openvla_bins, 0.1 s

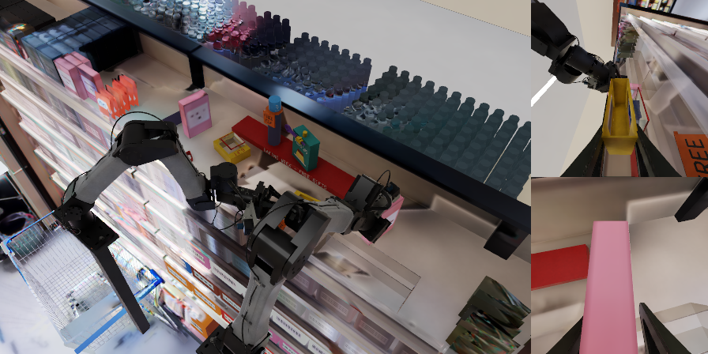R 296 122 1125, 56 18 81, 59 60 -54, 55. L 56 87 1140, 95 24 -17, -8 75 66, 36. Camera 1023, 0 -66 -75

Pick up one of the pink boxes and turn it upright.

128 128 128 128 128 127 152 128 128 128 128 128 128 0
